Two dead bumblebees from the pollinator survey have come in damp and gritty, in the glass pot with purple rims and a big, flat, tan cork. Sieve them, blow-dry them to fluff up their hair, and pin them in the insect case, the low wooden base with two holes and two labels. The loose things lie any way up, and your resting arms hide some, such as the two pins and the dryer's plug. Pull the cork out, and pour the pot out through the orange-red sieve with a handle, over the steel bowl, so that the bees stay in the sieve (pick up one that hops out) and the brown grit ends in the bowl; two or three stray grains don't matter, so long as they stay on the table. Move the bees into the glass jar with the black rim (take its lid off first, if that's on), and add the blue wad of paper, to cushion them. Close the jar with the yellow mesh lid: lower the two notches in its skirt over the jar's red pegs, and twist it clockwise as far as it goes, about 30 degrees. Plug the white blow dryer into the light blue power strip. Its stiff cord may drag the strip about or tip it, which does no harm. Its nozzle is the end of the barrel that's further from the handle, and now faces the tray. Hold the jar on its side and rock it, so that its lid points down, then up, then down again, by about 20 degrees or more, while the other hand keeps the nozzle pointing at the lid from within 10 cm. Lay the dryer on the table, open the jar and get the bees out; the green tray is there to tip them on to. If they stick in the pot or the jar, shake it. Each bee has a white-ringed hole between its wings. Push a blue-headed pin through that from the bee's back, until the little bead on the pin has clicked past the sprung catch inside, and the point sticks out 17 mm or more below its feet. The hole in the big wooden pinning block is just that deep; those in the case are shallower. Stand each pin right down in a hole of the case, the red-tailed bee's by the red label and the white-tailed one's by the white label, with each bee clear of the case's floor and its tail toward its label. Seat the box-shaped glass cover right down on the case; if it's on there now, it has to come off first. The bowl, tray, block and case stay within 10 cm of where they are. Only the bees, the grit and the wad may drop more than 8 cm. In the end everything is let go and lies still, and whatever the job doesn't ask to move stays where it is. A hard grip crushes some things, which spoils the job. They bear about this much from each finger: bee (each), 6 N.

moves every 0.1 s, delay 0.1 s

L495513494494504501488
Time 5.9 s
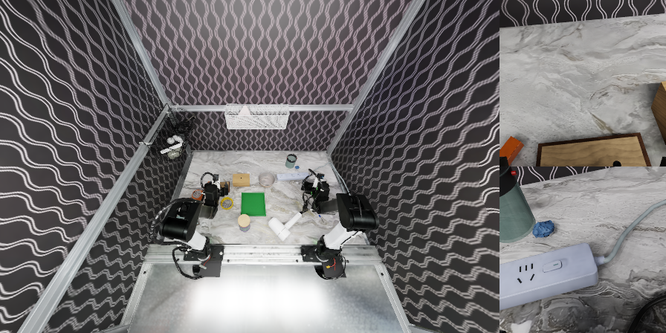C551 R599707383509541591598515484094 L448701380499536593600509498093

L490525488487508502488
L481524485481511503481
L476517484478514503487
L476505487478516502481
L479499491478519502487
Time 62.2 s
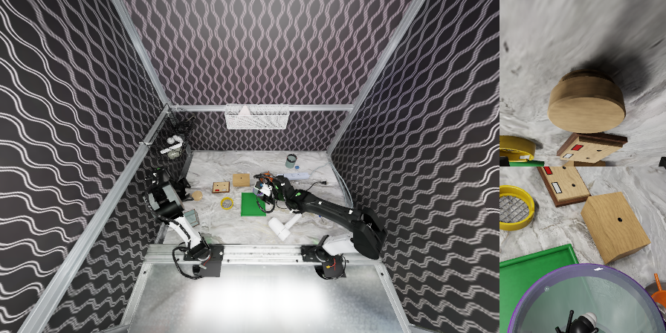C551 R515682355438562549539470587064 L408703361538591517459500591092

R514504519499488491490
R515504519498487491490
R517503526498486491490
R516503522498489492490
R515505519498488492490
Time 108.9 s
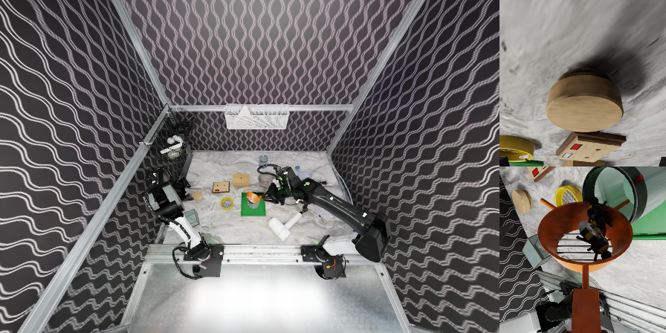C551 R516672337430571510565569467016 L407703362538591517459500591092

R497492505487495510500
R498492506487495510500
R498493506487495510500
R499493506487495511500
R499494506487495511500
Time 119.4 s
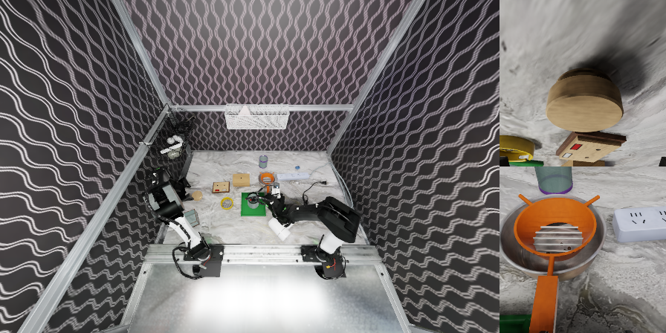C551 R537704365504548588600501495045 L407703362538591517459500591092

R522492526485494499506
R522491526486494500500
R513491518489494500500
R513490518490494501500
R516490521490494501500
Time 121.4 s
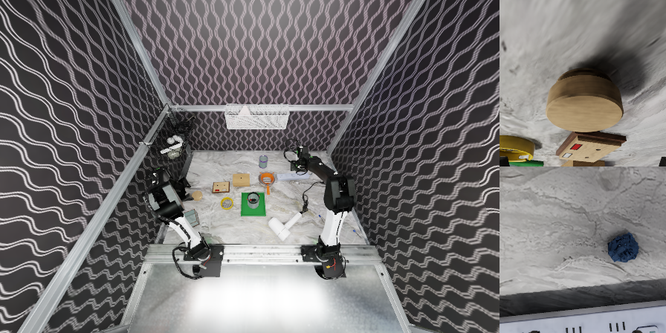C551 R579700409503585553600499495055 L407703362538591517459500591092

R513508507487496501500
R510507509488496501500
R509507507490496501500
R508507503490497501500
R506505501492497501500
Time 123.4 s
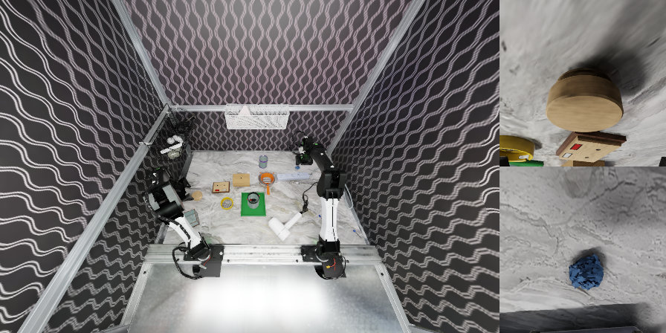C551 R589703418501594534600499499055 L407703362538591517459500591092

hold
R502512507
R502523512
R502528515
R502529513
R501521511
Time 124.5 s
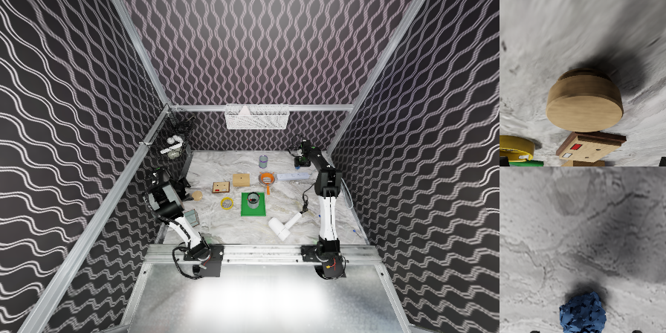C551 R590714423501594535600500498055 L407703362538591517459500591092

R500518501
R500518501
R500516500
R500513500
R500509499
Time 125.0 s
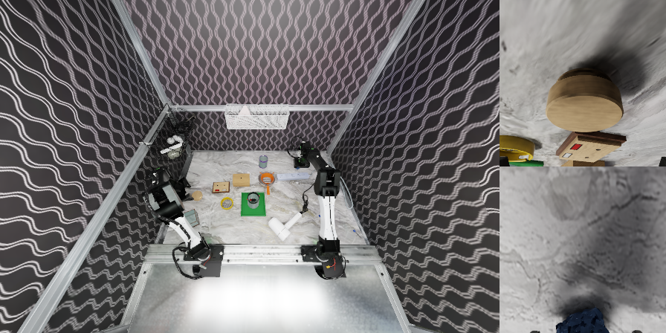C551 R590718424501594535600500498055 L407703362538591517459500591092

R500508499
R500507498
R500508498
R500507498
R500504499
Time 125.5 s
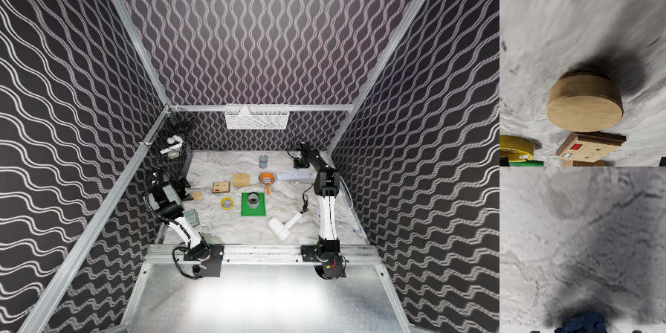C551 R590719424501594535600500498055 L407703362538591517459500591092

hold
hold
hold
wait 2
R500500500499500500495
R500500500499500499495
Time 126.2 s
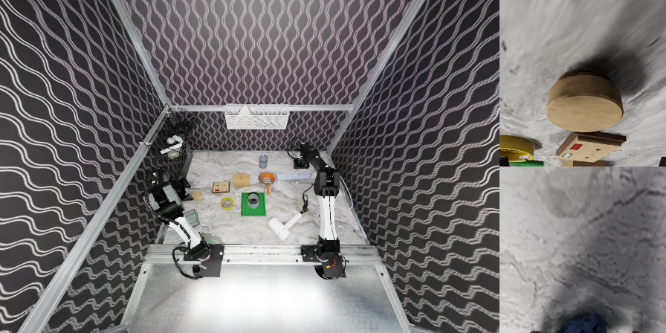C551 R590720424501594535600500498054 L407703362538591517459500591092

R500500500500500500492
R500497500500500500492
R500497500500500499492
R500497500500500500492
R500497501500500500492
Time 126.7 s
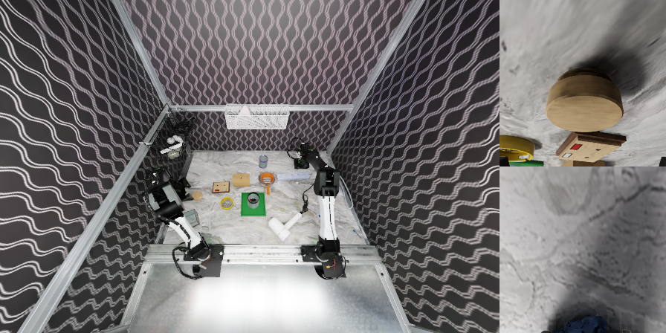C551 R590721423501594534600500498041 L407703362538591517459500591092

R500497501501500500492
R500498502501500499492
R500499501501500499492
R500499501501500500492
R499499501501500500495
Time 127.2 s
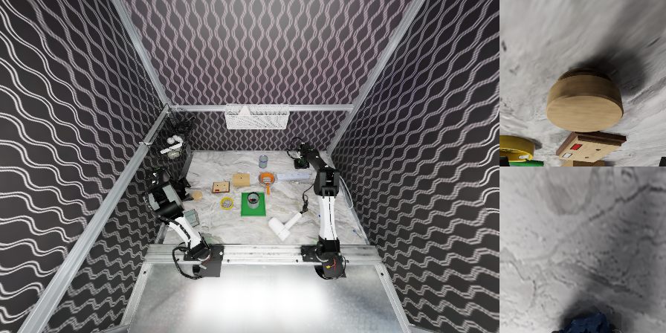C551 R590720423501594534600500498031 L407703362538591517459500591092

R499499501501500500495
R499499500500500500506
hold
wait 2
R500483495
R500467490
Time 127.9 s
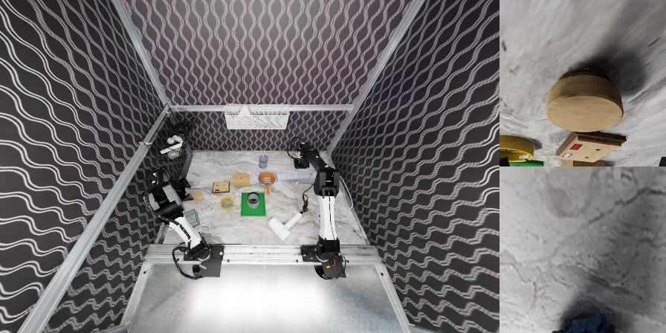C551 R590720424501594534600500498031 L407703362538591517459500591092

R486451483500496500500
R472435479501492500500
R465434476502490500500
R459442473502489500500
R461457470501490499500
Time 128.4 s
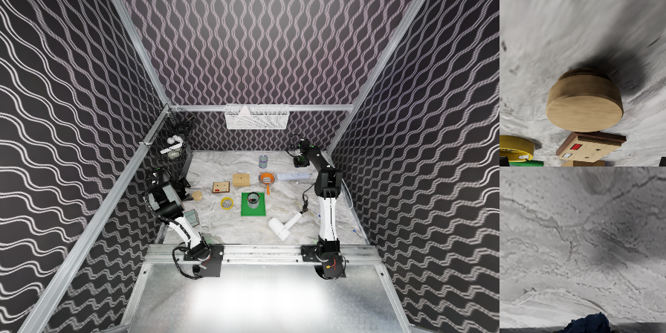C551 R584708418499595532600500504031 L407703362538591517459500591092

R476475475499494499500
R478481475498495499500
R476480474499496500500
R471476468499495500500
R474473475502496500500
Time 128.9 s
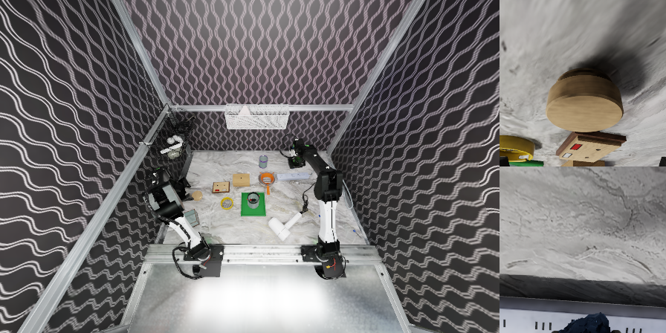C551 R572702409496596529599500514031 L407703362538591517459500591092

R473471476503497500500
R475475474502498500500
R472477471501498500500
R477480476
R476479475502498500500
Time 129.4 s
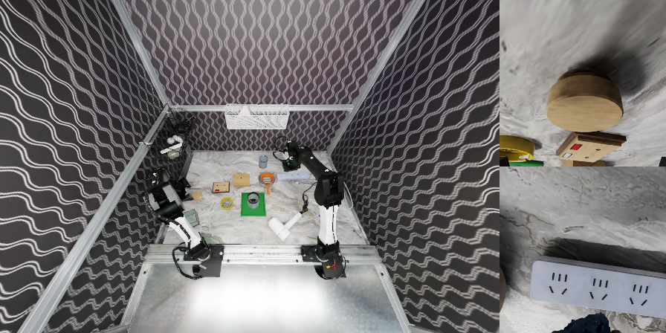C551 R560697399494596528598500521031 L407703362538591517459500591092

R476480473502499500500
R473480469502499500500
R477480475
R476480475502499500500
R477482475501499500500
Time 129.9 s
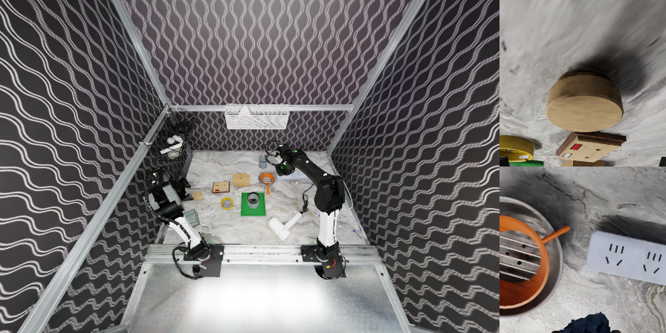C551 R548693390492596528596500526031 L407703362538591517459500591092

R474483469501499499500
R479485473
R478484472501499500500
R478484473501499500500
R475484469500499500500
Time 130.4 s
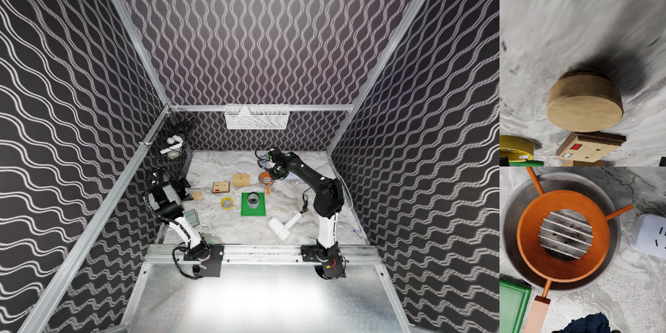C551 R537691381491596527595500531031 L407703362538591517459500591092

R480485474
R479486473501499500500
R478486473501499500500
R474485470501498500500
R479486474
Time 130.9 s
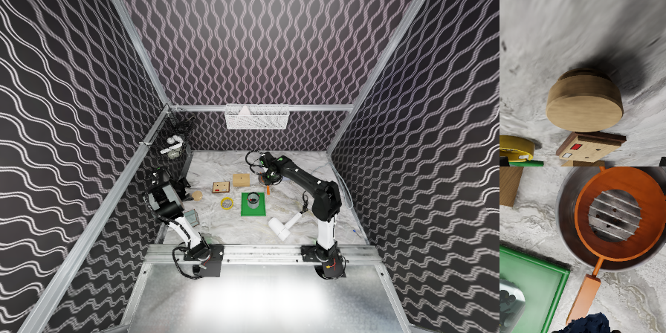C551 R526690371491596525593500536031 L407703362538591517459500591092

R478486476502498500500
R477487478502498501500
R472487476502497501500
R475488479502497501500
R475495480501497500500
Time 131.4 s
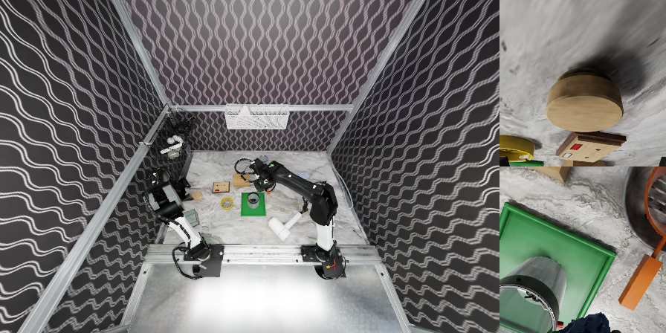C551 R514689360489597523591500542031 L407703362538591517459500591092

R479504483500497499500
R480508484500497499500
R481510486500496499500
R484507490
R491510495
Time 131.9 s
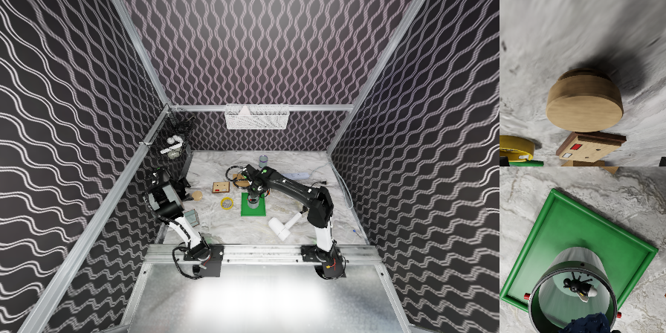C551 R505690353487597522587501549031 L407703362538591517459500591092

R496512498
R499514499
R500514499
R500512500
R500511500
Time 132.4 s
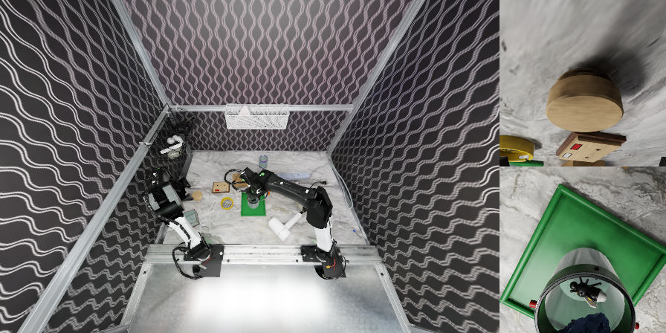C551 R504694352487597522587501549031 L407703362538591517459500591092

R500511499
R500508499
R499504500
hold
hold
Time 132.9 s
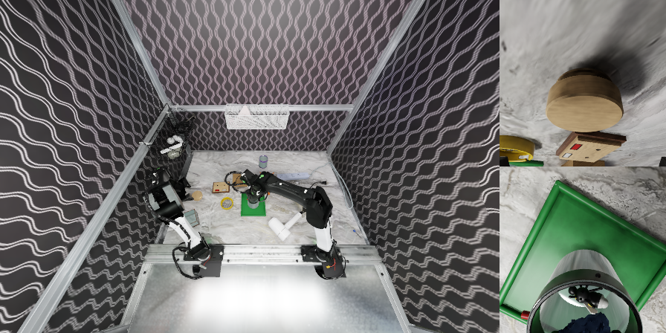C551 R504697352487597522587501549031 L407703362538591517459500591092

hold
hold
hold
hold
hold
